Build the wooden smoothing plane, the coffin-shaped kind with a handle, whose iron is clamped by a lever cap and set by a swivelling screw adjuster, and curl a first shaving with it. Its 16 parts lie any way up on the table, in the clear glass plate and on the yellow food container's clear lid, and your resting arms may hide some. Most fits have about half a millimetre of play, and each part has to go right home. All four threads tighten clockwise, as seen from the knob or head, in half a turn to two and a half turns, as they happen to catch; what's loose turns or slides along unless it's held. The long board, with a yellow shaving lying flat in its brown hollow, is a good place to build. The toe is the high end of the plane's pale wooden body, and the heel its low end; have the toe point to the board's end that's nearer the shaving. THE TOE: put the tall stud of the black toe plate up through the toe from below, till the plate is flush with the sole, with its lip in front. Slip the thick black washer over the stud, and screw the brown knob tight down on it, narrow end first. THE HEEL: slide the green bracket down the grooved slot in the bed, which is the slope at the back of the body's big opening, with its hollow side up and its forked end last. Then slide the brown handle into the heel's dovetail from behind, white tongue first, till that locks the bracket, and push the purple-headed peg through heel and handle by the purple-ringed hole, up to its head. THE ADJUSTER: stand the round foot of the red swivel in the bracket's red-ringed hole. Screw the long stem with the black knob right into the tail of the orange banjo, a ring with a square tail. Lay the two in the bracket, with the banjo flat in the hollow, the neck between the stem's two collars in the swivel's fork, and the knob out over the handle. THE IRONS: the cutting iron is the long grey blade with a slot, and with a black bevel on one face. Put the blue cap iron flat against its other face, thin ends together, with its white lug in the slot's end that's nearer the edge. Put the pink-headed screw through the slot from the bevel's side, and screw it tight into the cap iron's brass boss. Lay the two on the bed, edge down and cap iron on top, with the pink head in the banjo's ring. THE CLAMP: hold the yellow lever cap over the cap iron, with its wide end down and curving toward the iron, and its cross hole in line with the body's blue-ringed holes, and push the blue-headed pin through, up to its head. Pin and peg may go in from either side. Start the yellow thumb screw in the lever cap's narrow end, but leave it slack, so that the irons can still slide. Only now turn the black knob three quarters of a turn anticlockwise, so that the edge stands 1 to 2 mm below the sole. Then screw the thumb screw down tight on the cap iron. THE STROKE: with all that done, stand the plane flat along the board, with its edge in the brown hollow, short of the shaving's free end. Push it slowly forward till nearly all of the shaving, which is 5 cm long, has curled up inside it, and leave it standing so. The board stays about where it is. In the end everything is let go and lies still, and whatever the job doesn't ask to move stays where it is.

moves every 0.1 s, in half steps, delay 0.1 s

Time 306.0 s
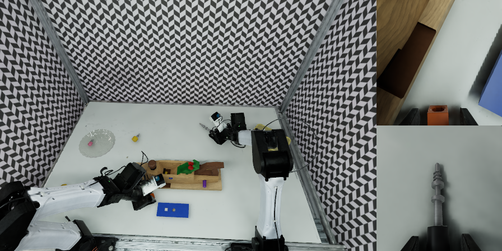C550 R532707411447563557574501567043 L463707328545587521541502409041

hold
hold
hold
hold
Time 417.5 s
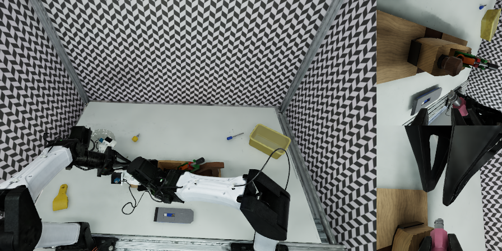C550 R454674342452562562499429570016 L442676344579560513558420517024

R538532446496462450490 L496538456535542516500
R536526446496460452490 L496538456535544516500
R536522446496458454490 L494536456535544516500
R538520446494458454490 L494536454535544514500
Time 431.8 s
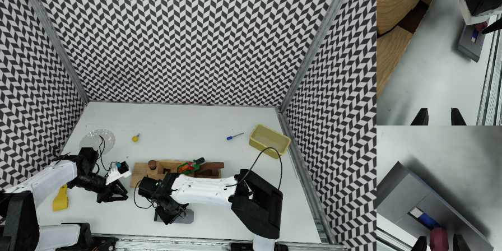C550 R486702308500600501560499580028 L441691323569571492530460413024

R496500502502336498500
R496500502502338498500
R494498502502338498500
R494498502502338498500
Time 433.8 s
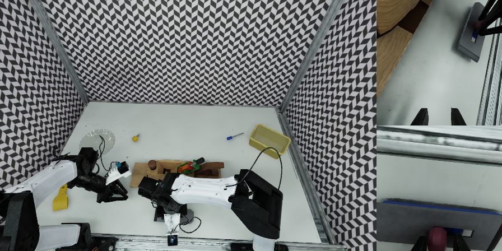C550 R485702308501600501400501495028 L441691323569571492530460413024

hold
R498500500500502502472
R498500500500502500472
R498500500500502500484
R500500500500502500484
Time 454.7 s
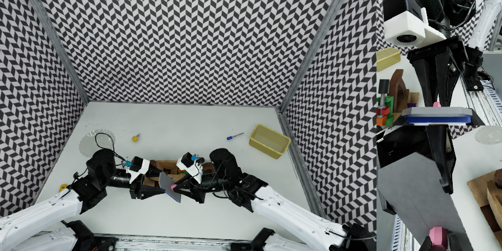C550 R487662318408539505522540589016 L481652318599510494494499400052

R500500500500500500490
R500500500500500500490
hold
hold
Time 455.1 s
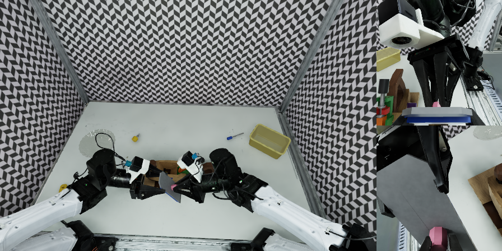C550 R487662318408540505524544587016 L481652318599510494494499400052

hold
R500500500502500500519
R500500500502500500518
R500500500502500500515
L502472504508500492490
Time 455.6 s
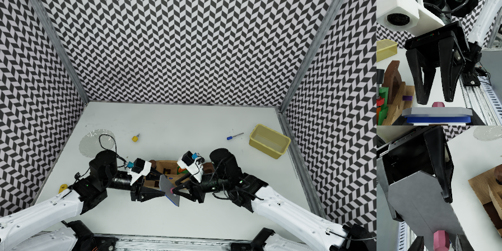C550 R487661318408539505523544587033 L481659317598516493494491401052

R500504500 L504454508515500485490
R500504500 L504452508517500485490
R514498501 L504454506515500487490
R524494501 L504460504514500489490
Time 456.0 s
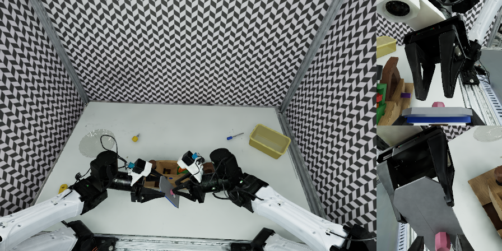C550 R487661318408539505523543587033 L481657317599514493494494400052

R530492499 L504466504510500492490
R524494495 L502478504506500494490
R520498491494496498500 L500492502
R518500489492496498500
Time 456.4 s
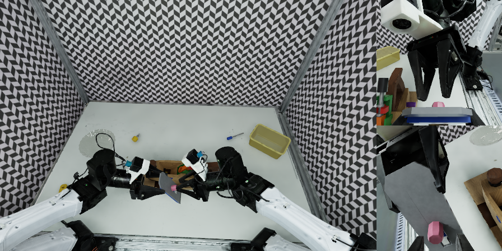C550 R491659319408538507524541588033 L481653318599510494494499400052

R520500489494496498500 L500504500
R520496489494496498500 L500504500
R520496489494496498500 L500504500
R518496489494496498500 L500504500
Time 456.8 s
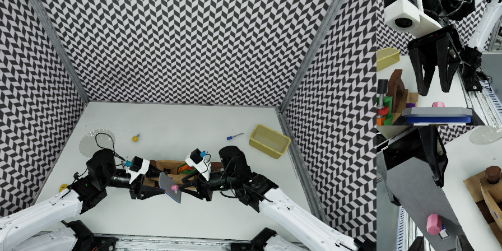C550 R494658319408538507524541588033 L481652318599510493494499400052

R513502487494496498500 L500504500
R507504488494496498500 L500504500
R504504490494498498500 L500504500
R504504492492498498500 L500504500
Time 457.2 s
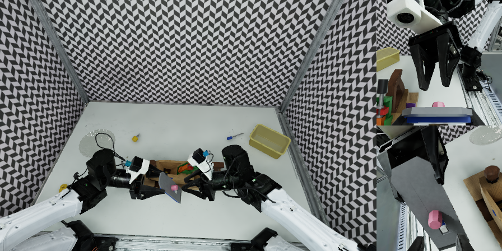C550 R495658318408538507524541588033 L481652318599510493494499400052

R504504492492498498500 L500504500
R504504492494498498500 L500504500
R502504494 L500504500
L500504500
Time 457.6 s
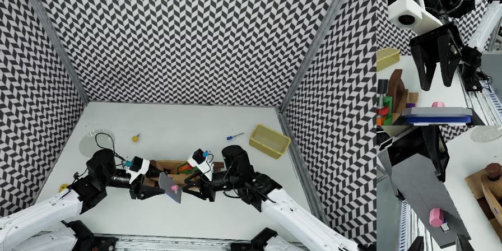C550 R495658318408539506524543587033 L481652318599510493494499400052

L500504500
L500504500
L500504500
L500504500
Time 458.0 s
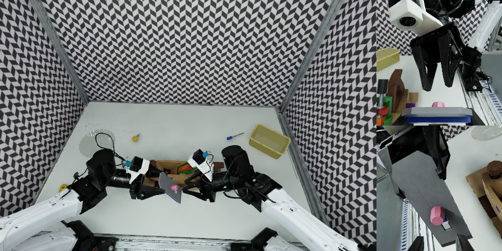C550 R495658317408539505523543587033 L481652318599510493494499400052

L500504502
L500504502
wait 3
R508496502
R516492501
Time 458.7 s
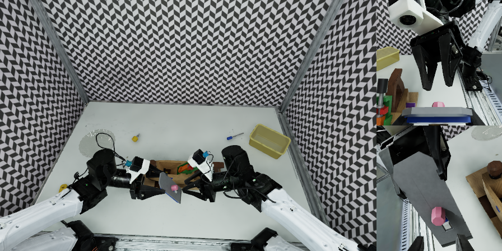C550 R495658317408539505524543587033 L481653318599510493494498400052

R530504501510500494500 L504480506498496504490
R538518498517500487500 L509460512496494508490
R530542497527498479500 L517438525495484518490
R522560497533498475500 L521428533493476526490
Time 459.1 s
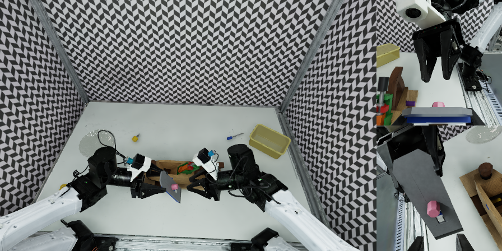C550 R500657319409541510526535590033 L483648320599514495496495400052

R516578503535500468500 L520446535492470536490
R516590505537502466500 L514476535488466547490
R515588511539502466500 L508506536486466555490
R517582515543504466500 L502520536487468559490
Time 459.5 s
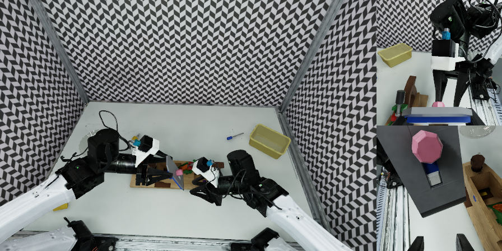C550 R502667318415550516528516595033 L488636325596529507509493401052

R515574519545504468500 L498522536493470560490
R515570521547504468500 L498516536497474560490
R517566523547506470500 L502516538503478560490
R519562525549506470500 L506518540505480560490
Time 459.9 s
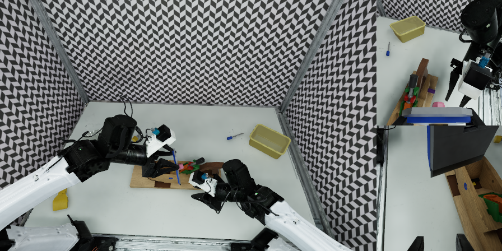C550 R504676319423557527527492596033 L491636330583554516523494403052

R521558525549508470500 L512526544507482560490
R521552525549508470500 L516530545509486560490
R519544523543508474500 L522538549513488560490
R519534523537508478500 L528546551515490559490
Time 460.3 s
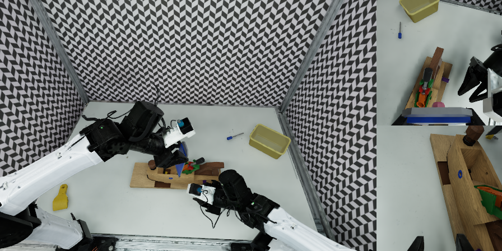C550 R506684321430560539524469592033 L497638338564573523530504405052

R515522519525508485500 L530556547515492557490
R513514513516506491500 L530564543514494553490
R508512510510506496500 L518558535514496545490
R506514504506504496500 L507562528514498539490
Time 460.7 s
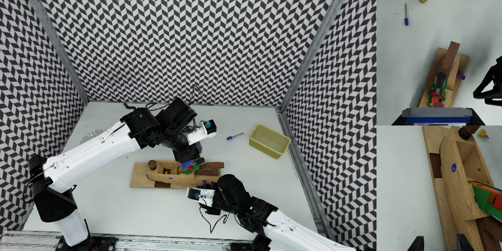C550 R507684323434559546524459588033 L507647345544585528529515406052

R506518502504504496500 L497558522513500531490
R506518500 L495556518513500527490
R506516500 L497550516511500522490
R504508500 L499548512509500520490
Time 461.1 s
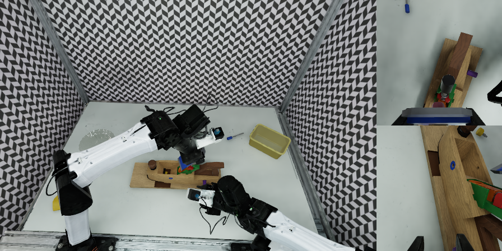C550 R507686323435560548524457587033 L508654347534588532528523407052

L492544510507500516490
L488540509507502512490
L484534507504502510490
L482524507506500506490
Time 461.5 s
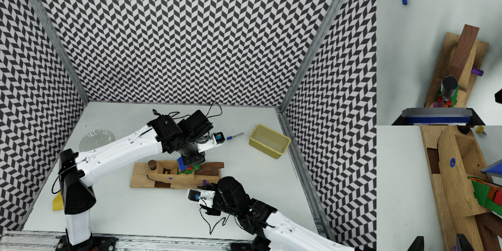C550 R508686323436560548525457587033 L507661348529590531526524406052

L482512509508500504490
L482508509508500502490
L480498509508500500490
L482486509510500498490
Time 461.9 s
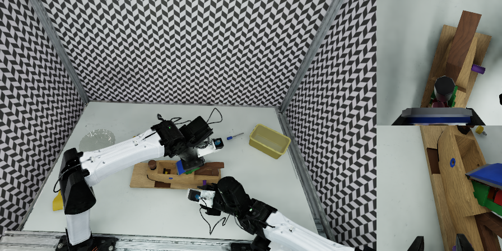C550 R508686323436560548525457587033 L506666347528591531525524406052

L482486509508498500490
L484484507508498500490
L484486507506498502490
L484486507506498502490
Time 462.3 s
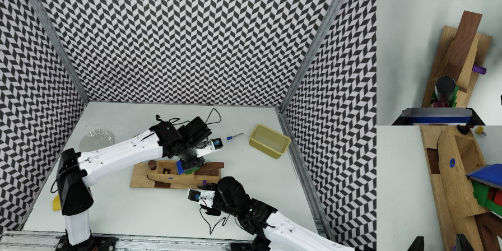C550 R508686323436560548525457587033 L506666348529590532525525406052

L484486507506498502490
L484486507506500502490
L486490505
L492496502
hold
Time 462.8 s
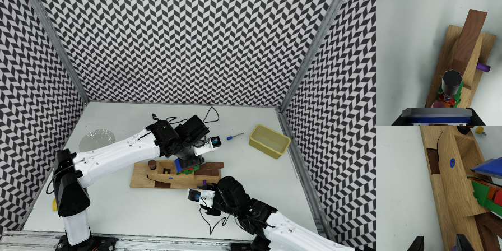C550 R508686323436560548525457587033 L504663349529589534525527407052

L500506498
L500506498
L502506498
hold
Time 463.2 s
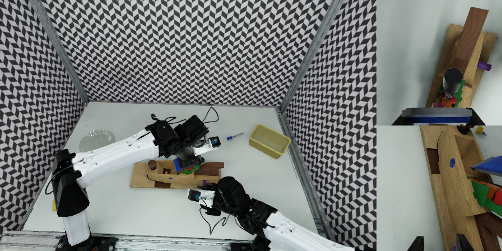C550 R508686323436560548525457587033 L504664349529589534525528407052

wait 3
L502504502
L502508504
L498512504
L494518504
L490522504
L486518505
L492502504
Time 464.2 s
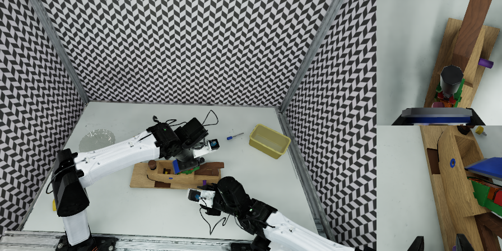C550 R508686323436560548525457587033 L502669349526591533524527407052

L498488504504498494490
L504478504504500492490
L504480502504500492490
L500484500504500494490
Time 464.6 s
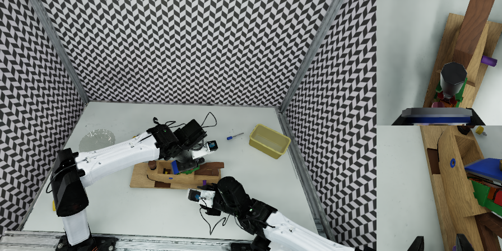C550 R508686323436560548525457587033 L502670349526591533524527407052

L498488496502500494490
L496492494
L496496492
L498498494
